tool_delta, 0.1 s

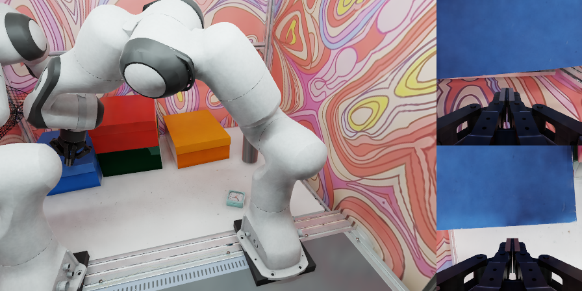R -528 489 709, -39 92 -1, 91 38 16, 1. L -677 488 1056, -39 92 10, -88 -33 -35, 1. Camera 644, 0 52 86, 100 0 0

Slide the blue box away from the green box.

R499508522500500500499 L503492522500500499499
